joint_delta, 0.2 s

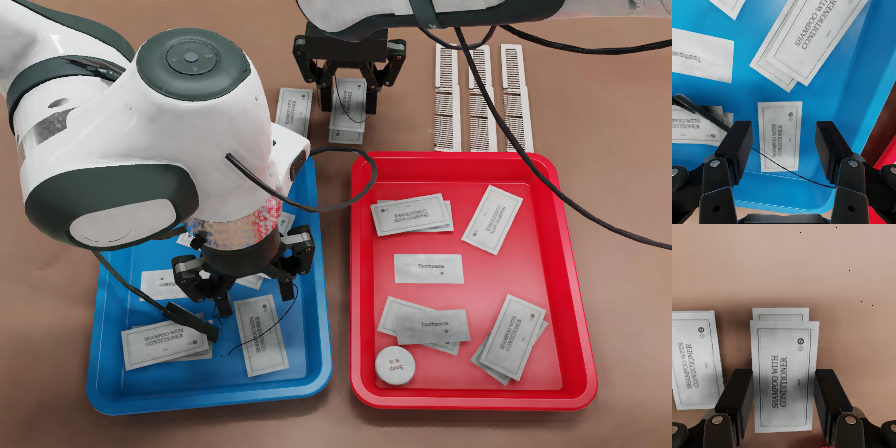R joints 38 59 5 -59 -5 117 48, 584 -18 40, -1 0 -100, -9 -100 0, 46. L joints -22 21 -32 -132 20 148 -86, 294 92 45, 0 1 -100, 27 -96 -1, 56. Camera -3 -5 702, 51 1 -86, 0 -100 -1

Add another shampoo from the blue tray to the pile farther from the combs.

R503506499510497499500491 L499501498505495495509499
